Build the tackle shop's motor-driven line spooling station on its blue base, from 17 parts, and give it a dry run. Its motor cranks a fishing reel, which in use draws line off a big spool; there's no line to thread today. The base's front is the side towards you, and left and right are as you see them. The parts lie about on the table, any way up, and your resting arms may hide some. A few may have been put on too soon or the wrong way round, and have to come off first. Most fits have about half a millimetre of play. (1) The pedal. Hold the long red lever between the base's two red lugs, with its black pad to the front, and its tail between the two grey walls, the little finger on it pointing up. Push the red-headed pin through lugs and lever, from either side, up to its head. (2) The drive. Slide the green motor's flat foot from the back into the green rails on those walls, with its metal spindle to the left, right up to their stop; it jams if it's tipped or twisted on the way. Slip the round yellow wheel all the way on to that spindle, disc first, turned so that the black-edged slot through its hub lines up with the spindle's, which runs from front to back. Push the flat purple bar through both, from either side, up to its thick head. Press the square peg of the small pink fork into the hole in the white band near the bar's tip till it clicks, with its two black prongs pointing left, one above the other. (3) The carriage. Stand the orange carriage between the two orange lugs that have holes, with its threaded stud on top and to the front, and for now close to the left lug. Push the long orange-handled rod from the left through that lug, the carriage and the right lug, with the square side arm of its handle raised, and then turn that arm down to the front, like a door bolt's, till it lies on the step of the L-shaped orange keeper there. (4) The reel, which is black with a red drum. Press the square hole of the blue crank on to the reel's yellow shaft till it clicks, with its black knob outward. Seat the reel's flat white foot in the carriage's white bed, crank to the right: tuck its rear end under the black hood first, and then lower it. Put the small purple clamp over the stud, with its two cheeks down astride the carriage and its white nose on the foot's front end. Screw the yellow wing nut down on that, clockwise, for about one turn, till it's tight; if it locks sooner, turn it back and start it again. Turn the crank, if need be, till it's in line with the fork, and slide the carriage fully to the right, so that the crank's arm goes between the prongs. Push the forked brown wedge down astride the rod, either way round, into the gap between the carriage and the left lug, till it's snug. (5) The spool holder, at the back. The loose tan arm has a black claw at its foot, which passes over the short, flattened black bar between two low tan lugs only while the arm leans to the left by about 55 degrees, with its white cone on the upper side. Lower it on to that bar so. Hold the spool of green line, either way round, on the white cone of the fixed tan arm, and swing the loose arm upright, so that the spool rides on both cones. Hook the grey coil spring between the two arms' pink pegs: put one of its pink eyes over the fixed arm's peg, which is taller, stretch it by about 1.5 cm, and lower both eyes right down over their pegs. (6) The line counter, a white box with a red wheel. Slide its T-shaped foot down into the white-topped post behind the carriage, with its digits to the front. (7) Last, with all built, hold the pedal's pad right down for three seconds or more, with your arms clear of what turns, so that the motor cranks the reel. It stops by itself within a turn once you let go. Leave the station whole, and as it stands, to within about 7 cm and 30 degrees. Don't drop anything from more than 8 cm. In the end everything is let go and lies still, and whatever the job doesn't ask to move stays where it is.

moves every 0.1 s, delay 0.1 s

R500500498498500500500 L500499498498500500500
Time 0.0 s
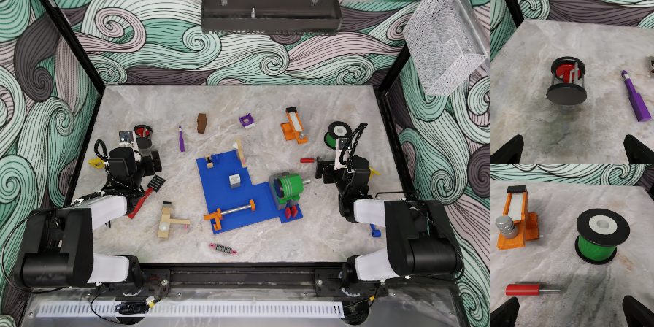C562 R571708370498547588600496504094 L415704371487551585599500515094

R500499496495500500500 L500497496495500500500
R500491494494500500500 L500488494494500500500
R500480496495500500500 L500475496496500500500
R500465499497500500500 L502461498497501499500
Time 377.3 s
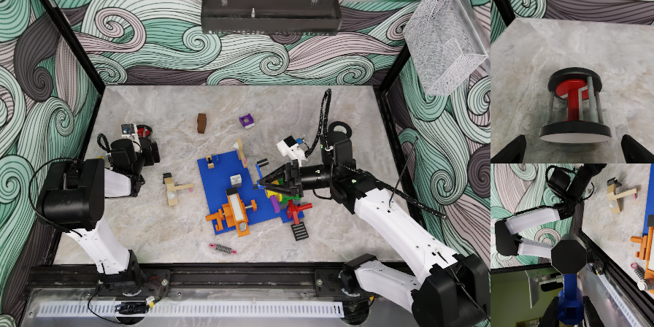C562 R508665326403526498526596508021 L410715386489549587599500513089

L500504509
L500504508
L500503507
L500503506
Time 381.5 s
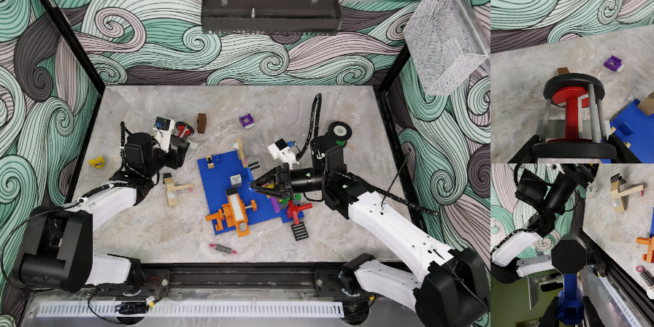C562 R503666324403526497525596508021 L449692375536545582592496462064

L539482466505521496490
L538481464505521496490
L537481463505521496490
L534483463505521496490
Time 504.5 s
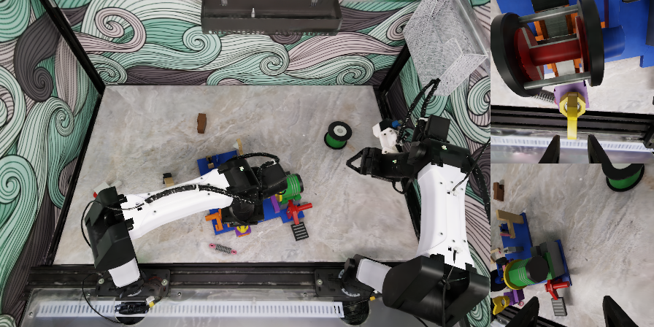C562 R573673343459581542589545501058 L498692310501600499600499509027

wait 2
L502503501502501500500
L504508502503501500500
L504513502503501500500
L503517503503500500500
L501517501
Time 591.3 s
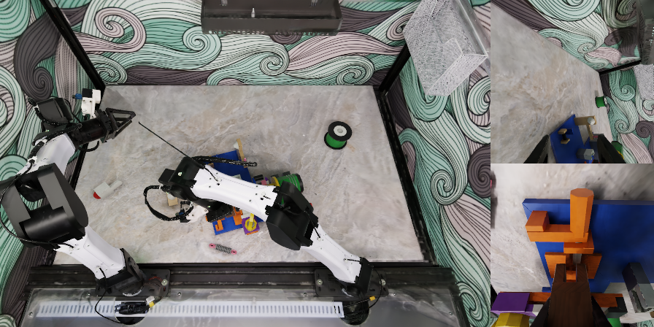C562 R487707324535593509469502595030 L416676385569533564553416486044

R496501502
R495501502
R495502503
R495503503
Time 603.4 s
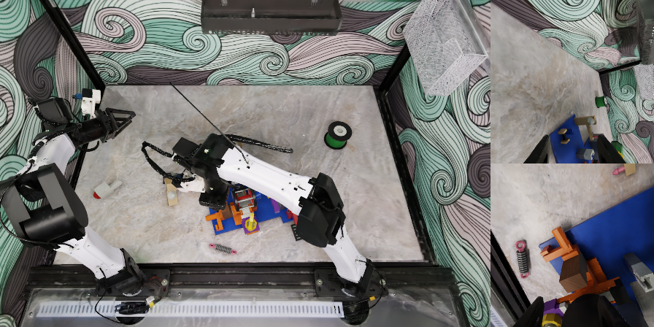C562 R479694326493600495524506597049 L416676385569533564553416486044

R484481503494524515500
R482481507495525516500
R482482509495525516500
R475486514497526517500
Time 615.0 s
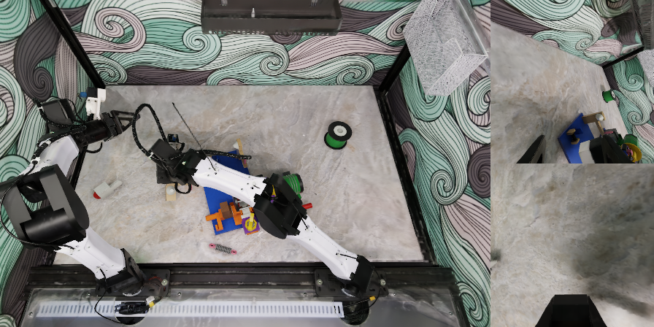C562 R437714357456583534590539521024 L419676385571532563560425471053

R518474514487518508490 L521493493520512511505
R522473515486520509490 L523492492523514513505
R524468517486521510490 L524492491524514514500
R524464516486521511490 L524491491525514514500
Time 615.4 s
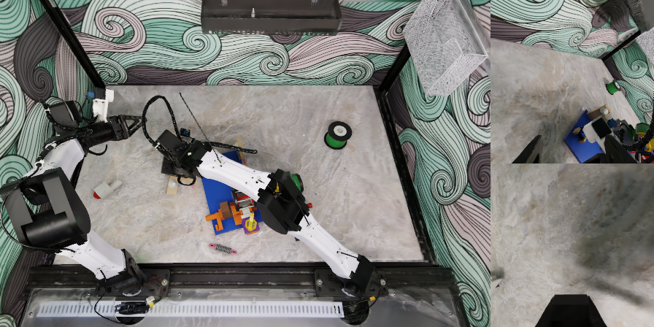C562 R441713362457584532589545501024 L424676383574530561563438454059

R524461514485521511490 L524492491525514513500
R524461511485521511490 L523492490526514513500
R524462510484521510490 L522493490526514513500
R524462509485521510490 L522493489526513513500
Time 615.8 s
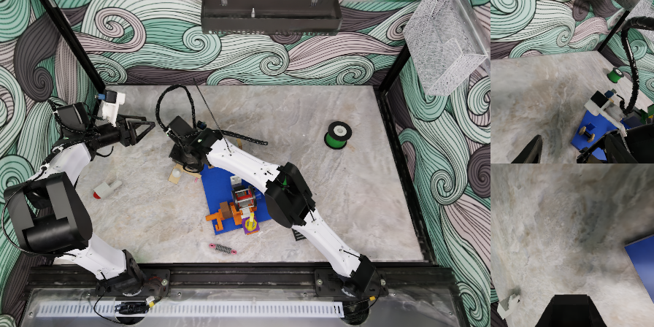C562 R448709369457585530582551473024 L431675380578527557563460433059

R524460510485522511490 L522492489526513512500
R525461509485522511490 L522492488526513512500
R526461508485522511490 L522493488526513512500
R526460508486522511490 L522493487527513512500
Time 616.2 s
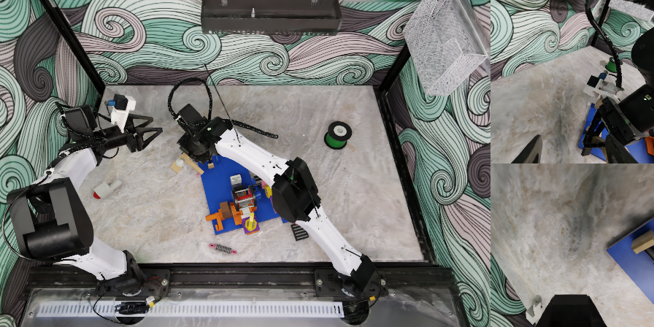C562 R453705373456586528571552452024 L436675377581524554559480421059

R526460507486521511490 L522494486527513511500
R526461506486521510490 L521494486527513511500
R526464505485521510490 L520494486526513510500
R520470500488515507490 L514495490520510507500
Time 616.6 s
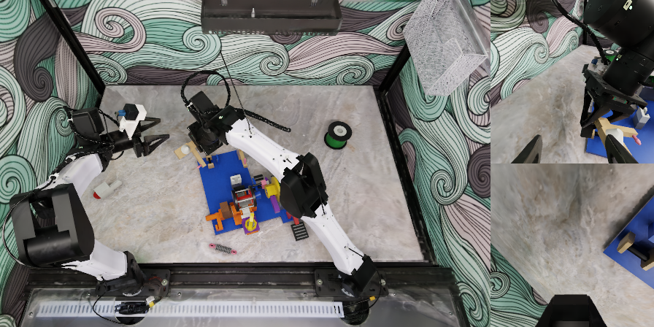C562 R460699378455585528554550432024 L442674374584521550550506413059

R518469499490513507490 L514496489519509507500
R517467499492512507490 L514497489518509507500
R515467498493510506490 L515497489516508506500
R515467500495508506490 L514497489515508505500
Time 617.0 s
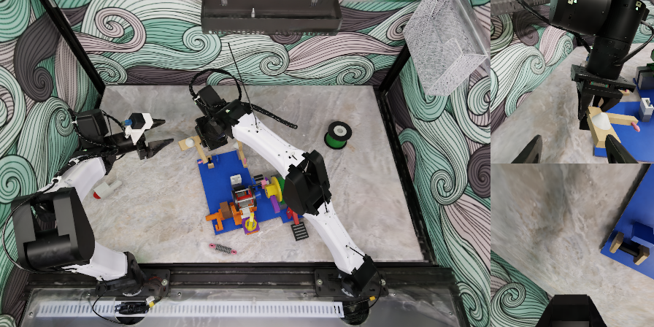C562 R464697380455585526540545420024 L446673371587519546541527413059

R514469500496507505490 L512498490513507504500
R514470499497506504490 L511498490512506503500
R512471498498504504490 L510498492510506503500
R510472496499503503490 L510498491508505502500
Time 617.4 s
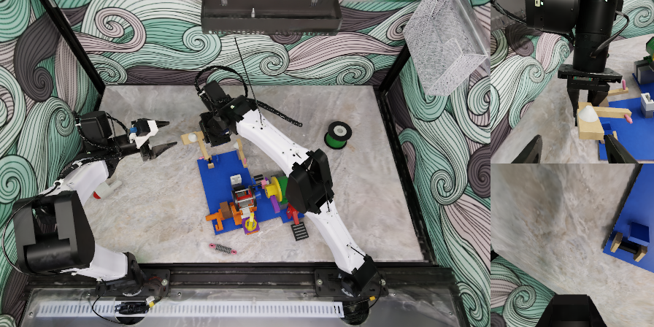C562 R467696381455585526534543417024 L448673369588518544535537414059

R508473496499502503490 L509499491507505502500
R507474495499501503490 L509499491506505501500
R507476495 L507500493504504501500
R507476495 L506500495503503500500
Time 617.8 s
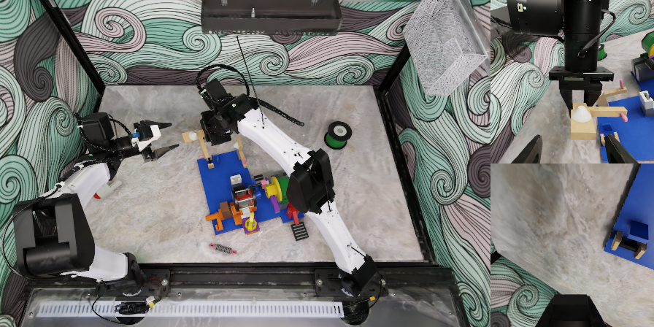C562 R467694381454585525533543416024 L450673368589518543532543416059

R506478496 L505500495502503500500
R504483498 L505500495
R501492499 L504499496
R500502499 L504499496
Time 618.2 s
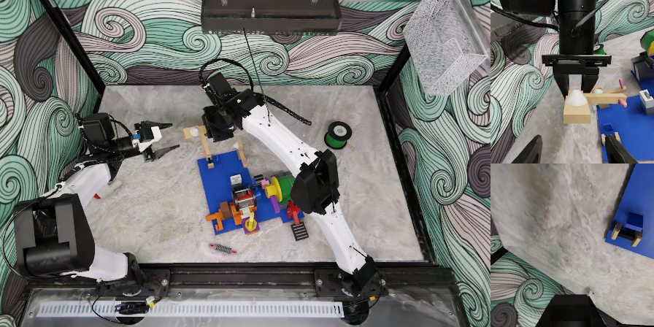C562 R469687381452584527531545416024 L450673367589517542531544416059

R500508499 L503500496
R500509500 L502500497
R500509500 L501501498
R500508500
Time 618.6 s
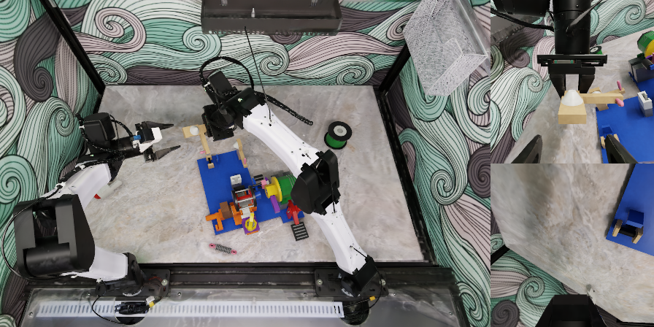C562 R469686380452583527531545416024 L451672367590517541530545416059

R500508500
R500508500
R500508500
R500508500
R500508500
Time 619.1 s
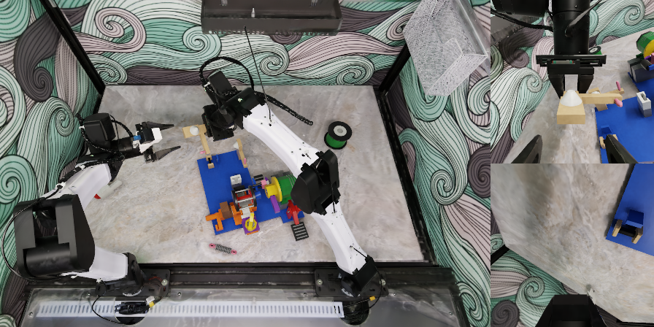C562 R469687380452583526531545416024 L451672366590517540530545416059

R500506500
R499505501
R499503501
R499503501
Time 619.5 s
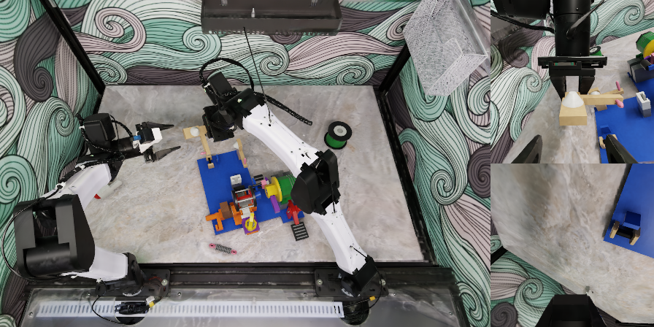C562 R469688380452584526532544416024 L451673366590517540530545416059

R499503501
R499503501
R499502501
R499502501
R499502501
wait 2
R499498500
R500497501
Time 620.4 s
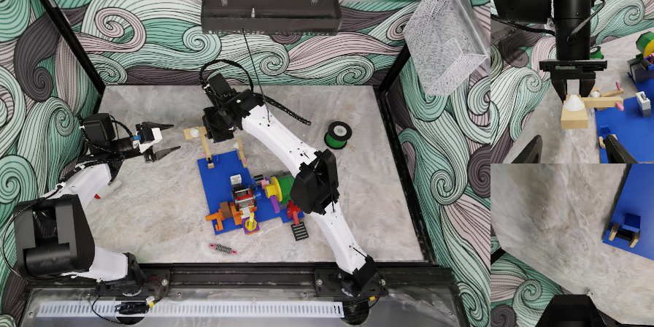C562 R469689380453584525532543416024 L451673366590517540530545416059

R500497500
R500497500 L503501502496498503500
R500497500 L505502504492497506500
R500497500 L506501506490496509500
R500497500 L504498510490495511500
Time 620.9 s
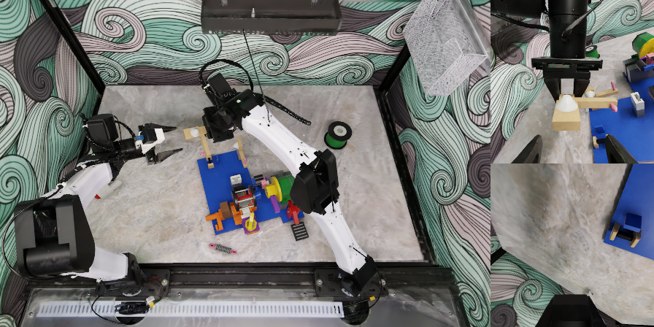C562 R469689380452584526532543416024 L454674366590522538528539412059

R500497500 L506500514494494509500
R500497500 L509503516496493506500
R500498500 L506505514498494504500
R500498500 L505504515499494503500
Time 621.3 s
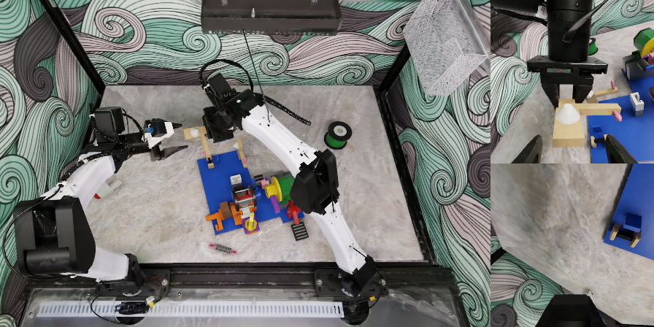C562 R469689380452584526532543416024 L458673367588529538527537411059

R500498500 L504505515500495502500
R500498500 L504506514500496502500
R500498500 L505507513500497501500
R500498500 L504507512500497501500
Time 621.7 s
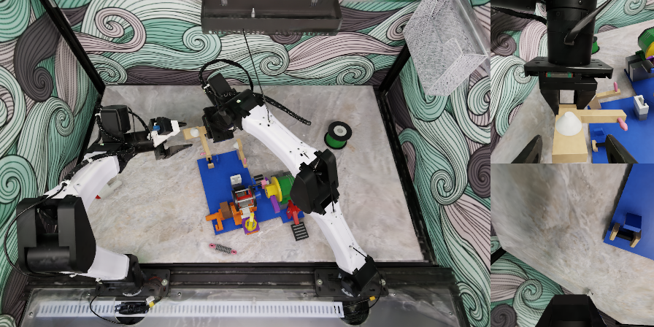C562 R469689380452584526532543416024 L459674369587530539527537411059

R500498500 L504507511500497501500
R500498500 L503507511500497501500
R500498500 L503507510499497501500
L502507510499497501500
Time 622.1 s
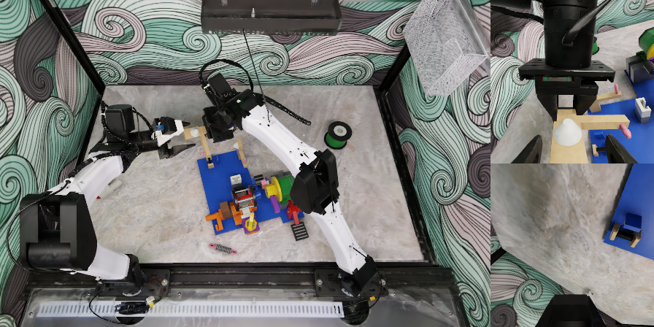C562 R469689380452584526532544416024 L462675370587529538527537411059

L501507509499497502500
L500505509500496502500
L498505509500496501500
L498504509500496501500
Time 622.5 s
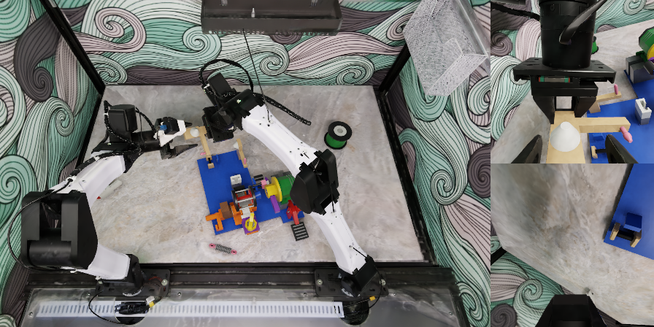C562 R469689380452584526532544416024 L463675370587530538527536411059

L497504508500497501500
L497504508500497501500
L498503507
L498501505
